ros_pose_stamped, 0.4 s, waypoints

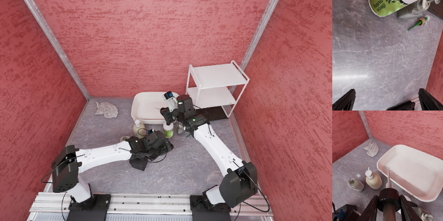R 381 -71 299, 63 60 -49, 65 -76 -9, 33. L 234 -74 134, 34 -47 -81, 22 -80 56, 91. Camera -110 -89 898, 64 1 -77, 1 -100 0
right_pose: {position: {x: 0.3811, y: -0.0711, z: 0.2987}, orientation: {x: -0.817, y: -0.277, z: -0.459, w: 0.213}}
right_gripper: {position: 0.0333}
left_pose: {position: {x: 0.2342, y: -0.0738, z: 0.1343}, orientation: {x: 0.939, y: 0.159, z: 0.136, w: 0.274}}
left_gripper: {position: 0.0910}

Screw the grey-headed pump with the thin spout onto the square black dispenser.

right_pose: {position: {x: 0.3276, y: -0.0175, z: 0.2696}, orientation: {x: -0.815, y: -0.466, z: -0.319, w: 0.129}}
right_gripper: {position: 0.0230}
left_pose: {position: {x: 0.1415, y: -0.0357, z: 0.0660}, orientation: {x: 0.924, y: 0.126, z: 0.320, w: 0.167}}
left_gripper: {position: 0.0912}
